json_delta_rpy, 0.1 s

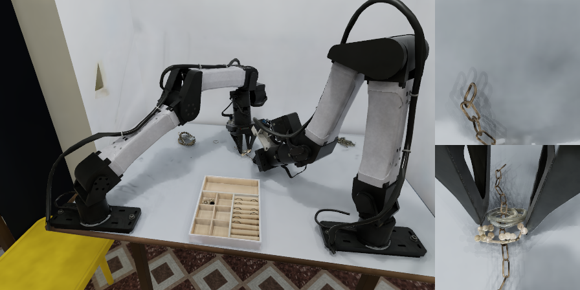R 287 -76 14, 65 49 -58, 60 -80 -1, 3. L 340 -38 20, -25 -13 -96, 45 -90 0, 28. Camera -425 -21 467, 87 9 -49, 10 -100 0

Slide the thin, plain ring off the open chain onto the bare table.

{"right": {"grip": 0.00}, "left": {"rotation": {"roll": -0.3, "pitch": -0.1, "yaw": 0.0}, "grip": 0.25}}
